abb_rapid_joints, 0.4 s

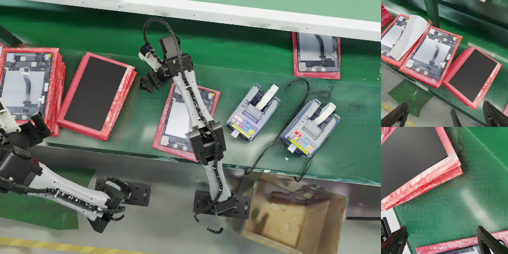R joints 27 133 124 -66 -35 -16, 409 125 124, -7 61 -79, 72 -52 -46, 88. L joints 67 77 112 -86 26 28, 172 406 384, 62 35 -71, 50 -87 0, 93. Camera 74 -61 1219, 17 2 -99, 12 -99 0
T_ROB_R: MoveAbsJ [26.9,132.8,124.2,-66.1,-34.9,-15.9], vmax, fine, tool0;
T_ROB_R: g_MoveTo 87.9;
T_ROB_L: MoveAbsJ [67.2,76.9,111.8,-86.5,25.8,28.0], vmax, fine, tool0;
T_ROB_L: g_MoveTo 93.2;

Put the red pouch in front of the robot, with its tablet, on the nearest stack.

T_ROB_R: MoveAbsJ [20.4,138.8,131.1,-80.5,-30.9,-41.4], vmax, fine, tool0;
T_ROB_R: g_MoveTo 88.1;
